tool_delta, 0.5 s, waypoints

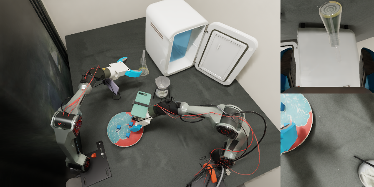R -58 909 375, -48 87 8, 21 2 98, 53. L -58 778 697, 59 50 64, -68 -12 72, 119. Camera 962, -1 84 54, 100 2 0

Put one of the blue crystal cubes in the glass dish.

R507508523494501505495 L500500500500500500501
